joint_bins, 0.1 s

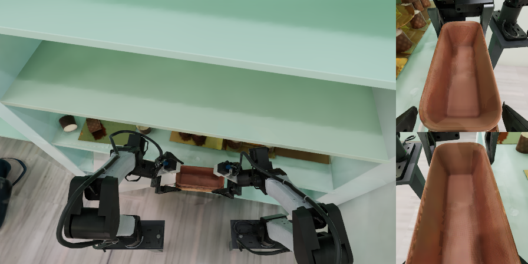R joints 10 71 22 -18 -56 -60, 179 -58 67, 8 86 -51, 99 -11 -2, 75. L joints -2 84 37 -46 62 95, 191 74 86, -5 -88 -48, -100 8 -4, 92. Camera -84 20 917, 48 -2 -88, 0 -100 2

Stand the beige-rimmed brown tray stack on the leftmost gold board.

128 128 128 128 128 128 194 124 127 126 137 127 121 255
